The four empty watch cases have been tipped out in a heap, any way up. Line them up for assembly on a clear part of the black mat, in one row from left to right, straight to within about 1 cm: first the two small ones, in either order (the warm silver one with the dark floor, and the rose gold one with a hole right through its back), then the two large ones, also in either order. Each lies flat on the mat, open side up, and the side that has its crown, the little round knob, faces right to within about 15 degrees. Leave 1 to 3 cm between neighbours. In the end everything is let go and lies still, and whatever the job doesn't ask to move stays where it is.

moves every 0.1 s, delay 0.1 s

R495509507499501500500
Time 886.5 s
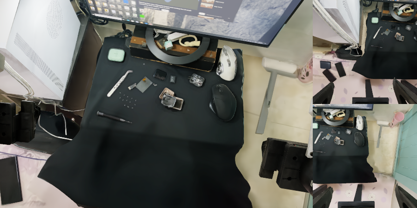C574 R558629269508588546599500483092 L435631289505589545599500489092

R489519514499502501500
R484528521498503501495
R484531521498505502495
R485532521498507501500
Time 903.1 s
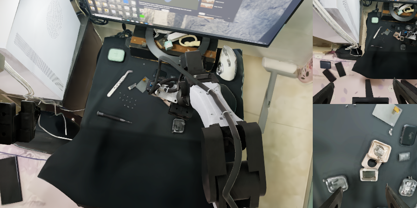C574 R514725320482597513535494593064 L435631289505589545599500489092

R486500520497518499500
R487497522499516499500
R485495527501515499500
R486494522501512499500
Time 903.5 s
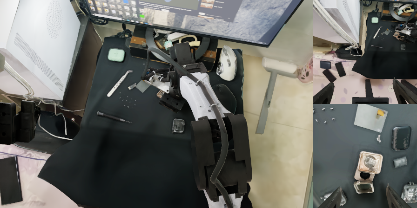C574 R511728325485598511550498587064 L435631289505589545599500489092

R487495517501510499500
R489496515501508499500
R490496514502507499500
R490495513502506499500
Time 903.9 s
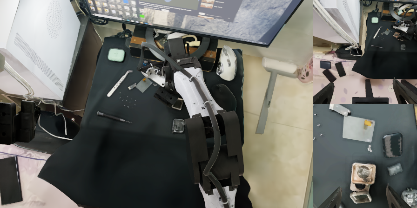C574 R509730329486598511557499582064 L435631289505589545599500489092

R490495512502505499500
R490494513502504499500
R490494512502504499500
R491493510502503499500
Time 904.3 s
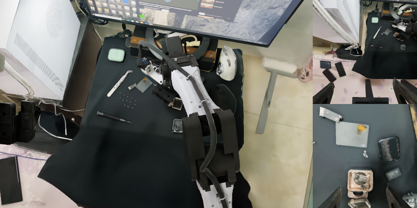C574 R508732331487598512561499579064 L435631289505589545599500489092

R492492508
R492490506
R492490506
R493490506
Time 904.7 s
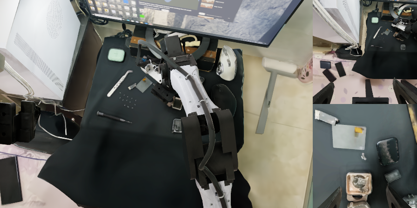C574 R508732331487599512563499578064 L435631289505589545599500489092

R493490506
R493491505
R496494503
R499496502
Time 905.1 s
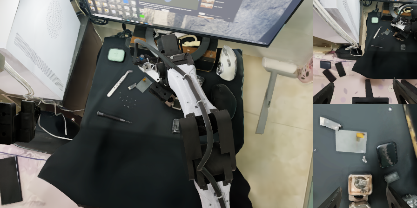C574 R506731332488599512562498578065 L435631289505589545599500489092

R501496502
R501496502
R501497502
R501497501
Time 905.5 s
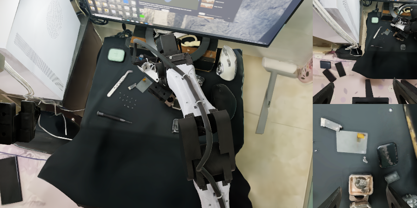C574 R506731332488599512562498578065 L435631289505589545599500489092

R501497501
R500497501
R501497501
R501497501
R500497501
R500497501
R500497501
R500498501
R500497501
R501502499499499500500
R502506497
R501509497499499499500
R501512495498499499500
R501512495
R502514494497500499500
R502517493496499499500
R502520491496499498500
R502520492496499499500
R502520492496499499500
R502520492496499499500
R501520491496499499500
R501520492496499499500
R501517493497499499500
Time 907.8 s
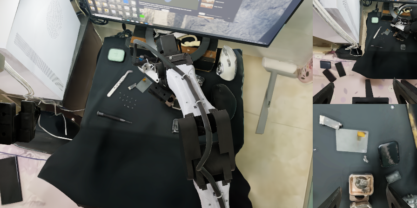C574 R506732331489599511562498578065 L435631289505589545599500489092

R501511495
R501503499
R500501499
hold
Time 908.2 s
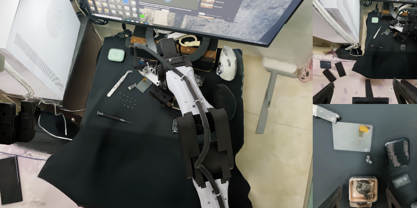C574 R507735330490599509562499578065 L435631289505589545599500489092

R500501498
R501501498
hold
hold
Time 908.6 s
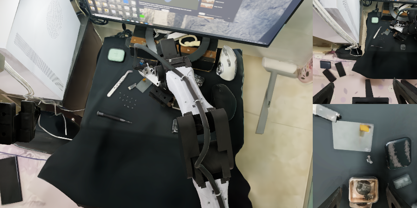C574 R507736330490599509562499579065 L435631289505589545599500489092

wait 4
R500499500500501500495
R500499500500501500495
R500499500500501500490
R500499501500501500490
R500498501500501500490
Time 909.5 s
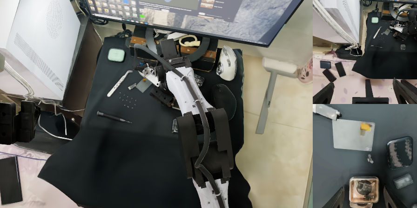C574 R507736329490599509562499579052 L435631289505589545599500489092

R500498501500500500490
R499498501500500500490
R499498501500500500490
R500499501500500500490
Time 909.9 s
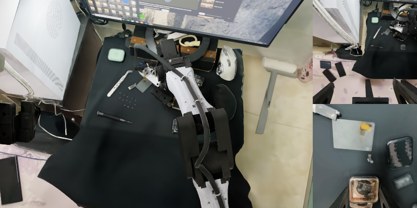C574 R507736329490599509562499579043 L435631289505589545599500489092

R500498502500500500495
R500498502500500500495
R499493505502500500495
R499489508503500501505
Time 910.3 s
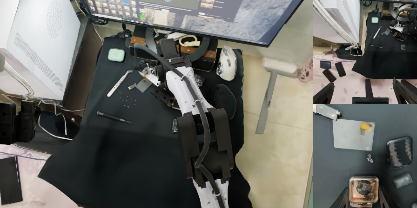C574 R507736330490599508562499579043 L435631289505589545599500489092

R498478510505500501500
R497467515508500501500
R504459506509496503500
R513451498510492505500
R518458485508487506500
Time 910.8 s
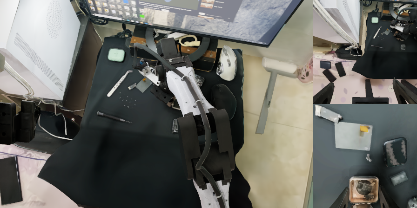C574 R507731329489599512560497580043 L435631289505589545599500489092

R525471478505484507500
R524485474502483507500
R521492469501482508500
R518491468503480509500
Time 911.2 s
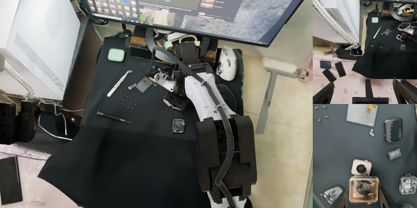C574 R516727322484598511551498586043 L435631289505589545599500489092

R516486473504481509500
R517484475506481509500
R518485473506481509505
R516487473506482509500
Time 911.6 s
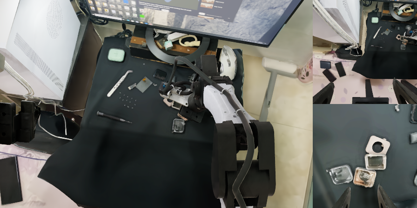C574 R525727310476597506536503593037 L435631289505589545599500489092

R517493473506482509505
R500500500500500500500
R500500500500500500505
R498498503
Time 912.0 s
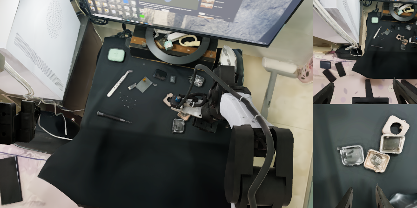C574 R530727307473596505530503595031 L435631289505589545599500489092

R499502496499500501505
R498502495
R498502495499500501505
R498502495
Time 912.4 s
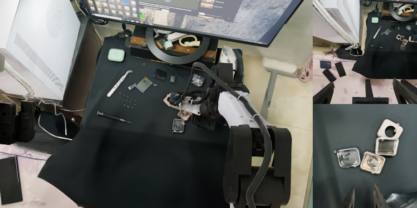C574 R530727307473596505529503596025 L435631289505589545599500489092

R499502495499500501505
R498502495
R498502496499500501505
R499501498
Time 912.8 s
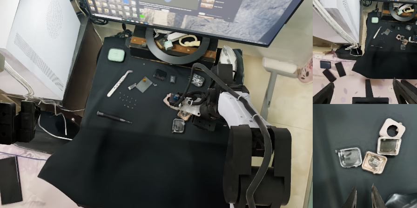C574 R530728306473596505529504595020 L435631289505589545599500489092

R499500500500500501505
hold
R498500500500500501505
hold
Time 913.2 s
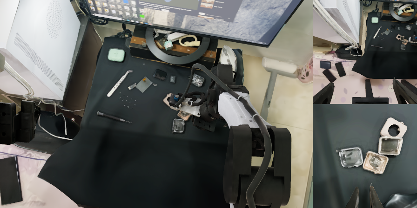C574 R530728306473596504529504595013 L435631289505589545599500489092

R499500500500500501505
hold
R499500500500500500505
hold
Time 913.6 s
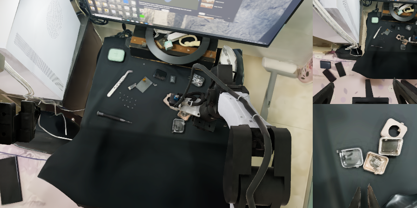C574 R529728306472596504529504595007 L435631289505589545599500489092

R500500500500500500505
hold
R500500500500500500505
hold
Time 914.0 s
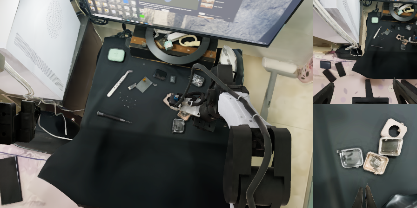C574 R529728306472596504529504595001 L435631289505589545599500489092

R500500500500500500505
hold
hold
R495498508503500499516
R490496515505501498516
